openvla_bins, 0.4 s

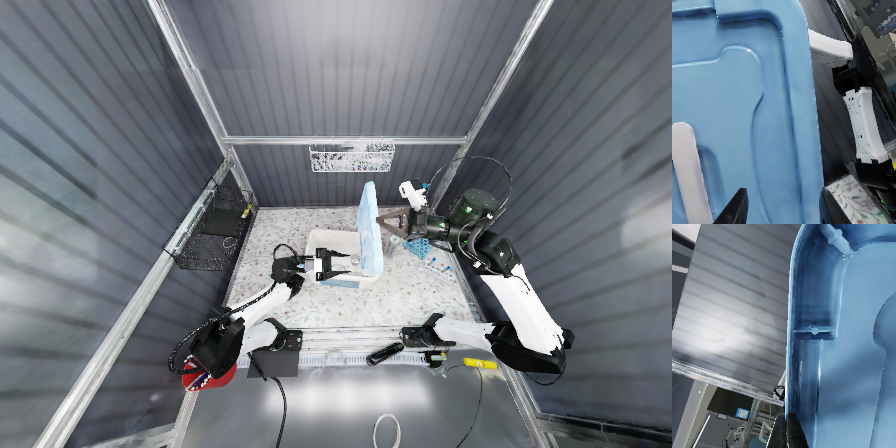R 108 -8 451, -98 -14 11, 7 27 96, 1. L 31 122 576, 94 -7 -33, 2 99 -17, 42. Camera 902, 0 -63 -77

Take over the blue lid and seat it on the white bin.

128 128 128 127 128 128 0 128 128 128 128 128 128 115
